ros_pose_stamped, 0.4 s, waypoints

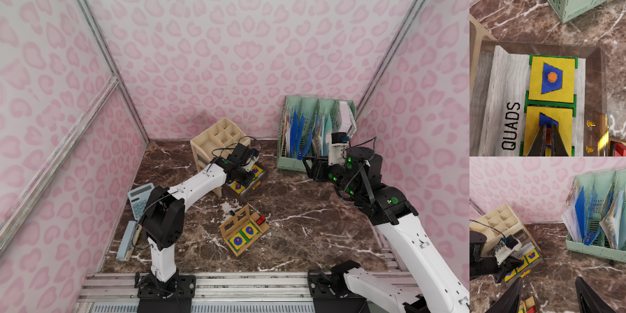R 302 -197 362, 85 31 -42, 21 -94 -26, 61. L 384 9 148, 42 -35 -84, -64 -77 0, 8. Camera -117 55 887, 64 1 -77, 0 -100 -1
right_pose: {position: {x: 0.3015, y: -0.1973, z: 0.3623}, orientation: {x: -0.844, y: -0.023, z: -0.509, w: 0.167}}
right_gripper: {position: 0.0610}
left_pose: {position: {x: 0.3838, y: 0.0094, z: 0.1477}, orientation: {x: 0.903, y: -0.323, z: 0.268, w: 0.096}}
left_gripper: {position: 0.0080}

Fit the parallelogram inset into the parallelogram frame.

right_pose: {position: {x: 0.3016, y: -0.1968, z: 0.3626}, orientation: {x: -0.842, y: -0.023, z: -0.513, w: 0.167}}
right_gripper: {position: 0.0616}
left_pose: {position: {x: 0.3834, y: 0.0094, z: 0.1456}, orientation: {x: 0.903, y: -0.320, z: 0.271, w: 0.095}}
left_gripper: {position: 0.0198}
